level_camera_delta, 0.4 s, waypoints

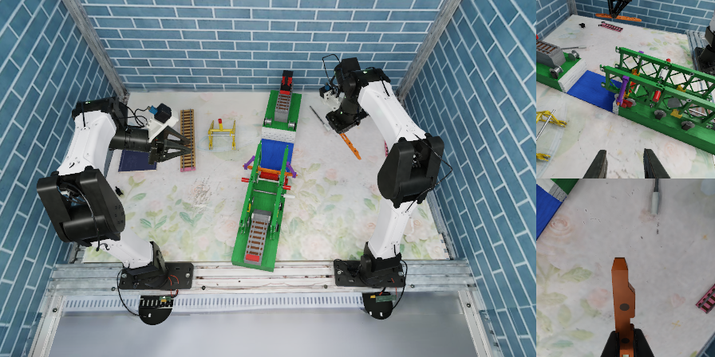R 244 714 587, 4 97 23, 86 -15 49, 13. L -204 635 456, 89 42 16, 22 -9 -97, 30. Camera 890, 2 87 49, 100 -2 0

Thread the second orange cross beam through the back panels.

R481429481527518506487 L501499500496494494501
